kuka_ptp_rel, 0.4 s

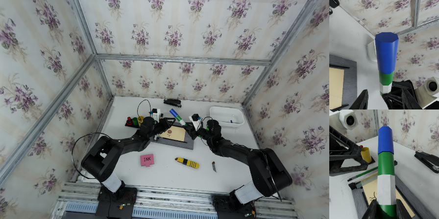R joints 25 92 42 32 -26 -5, 368 -45 172, 58 77 -28, 79 -62 -5, 24. L joints -28 92 40 42 22 -65, 373 39 200, 63 -76 -15, -19 -34 92, 46. Camera -127 58 889, 65 4 -76, 7 -100 1

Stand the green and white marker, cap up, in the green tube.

R: GRIP(13.5)
L: PTP_REL {A1 -1.67, A2 4.54, A3 3.90, A4 0.71, A5 -1.58, A6 -0.25}
L: GRIP(46.0)
